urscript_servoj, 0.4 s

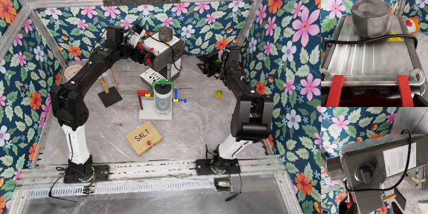R joints -8 90 66 -3 -41 79, 458 -254 245, 74 56 -37, -37 -12 -92, 35. L joints -24 114 110 -24 23 12, 507 14 289, 58 -67 -47, -75 -66 0, 89. Camera -188 -35 875, 53 -2 -85, -5 -100 -1
servoj([-0.1356, 1.5637, 1.1446, -0.0445, -0.7124, 1.3792]) # right
rq_move(156) # right
servoj([-0.4127, 1.9831, 1.9179, -0.4270, 0.4058, 0.2011]) # left
rq_move(4) # left

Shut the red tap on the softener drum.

servoj([-0.2321, 1.5809, 1.3611, -0.7771, -0.6036, 1.1259]) # right
rq_move(141) # right
servoj([-0.3593, 1.8238, 1.8098, -0.5015, 0.4535, 0.2367]) # left
rq_move(0) # left
